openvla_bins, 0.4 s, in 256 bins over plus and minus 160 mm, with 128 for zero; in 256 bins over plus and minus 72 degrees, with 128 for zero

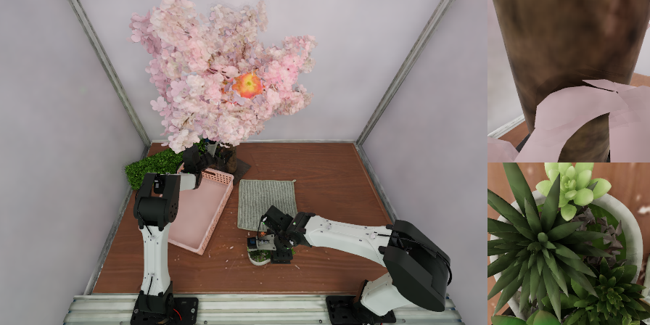R 104 321 741, -24 62 75, -5 -78 63, 67. L -67 -60 903, 79 -45 42, 62 58 -53, 53. Camera 797, 0 -64 -77

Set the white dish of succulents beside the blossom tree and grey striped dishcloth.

128 132 132 128 128 129 73 128 128 128 128 128 128 35
